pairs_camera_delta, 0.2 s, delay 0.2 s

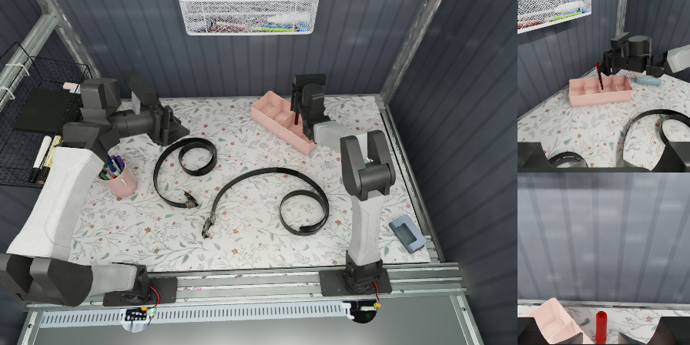R 150 -265 1020, -6 -72 69, 100 -5 2, 39. L -198 -113 725, 72 -29 63, 63 65 -43, 40. Camera 860, 0 -53 -85

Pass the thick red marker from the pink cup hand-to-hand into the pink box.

R: position x=+3 y=+24 z=-78 rotation rx=+0.6 ry=+0.0 rz=+0.0 grip=+1 | L: position x=+0 y=+0 z=+0 rotation rx=+0.0 ry=+0.0 rz=+0.0 grip=+1
